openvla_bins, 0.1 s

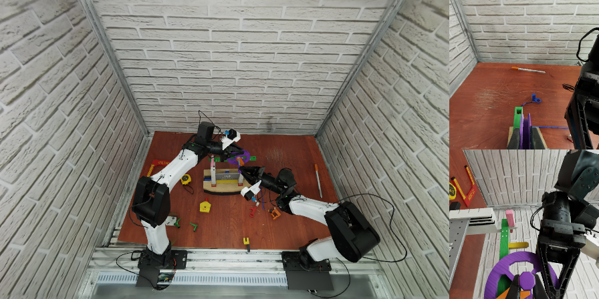R 75 89 789, -89 -39 23, 7 -62 -78, 12. L 72 8 801, 96 13 25, 5 79 -61, 10. Camera 915, 2 -62 -79

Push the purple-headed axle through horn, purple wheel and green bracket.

128 127 129 128 128 128 0 128 128 128 128 128 128 0
